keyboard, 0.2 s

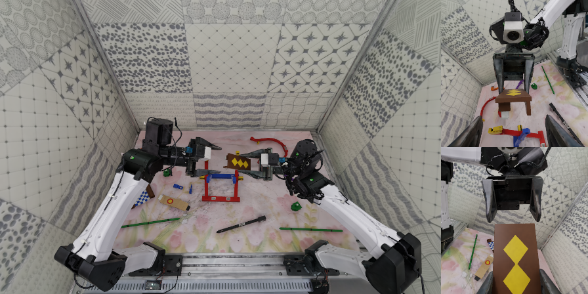R 74 509 351, -100 -2 5, 6 -43 90, 46. L -10 471 337, 97 25 6, -6 44 -89, 69. Camera 881, 0 77 64, 100 0 0

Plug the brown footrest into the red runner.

R> x46 L> d13 f2 w1 k1 q1 l1
